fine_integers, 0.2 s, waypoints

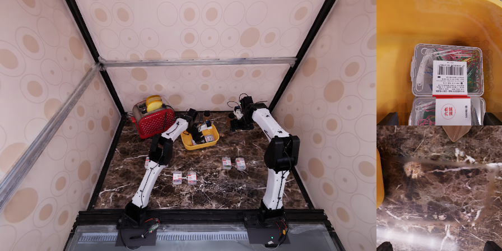R 460 -242 139, 28 8 -96, 17 -98 -4, 79. L 468 -35 34, -1 -61 -80, -96 -22 17, 81. Camera -140 57 880, 65 0 -76, 0 -100 -1
46042,-24227,13915,-30384,-2512,-4502,7913,46817,-3500,3411,20515,-15472,5152,8077

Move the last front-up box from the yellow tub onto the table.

46051,-24229,13927,-30387,-2523,-4485,7983,46437,-3484,4509,20480,-15529,5170,8202
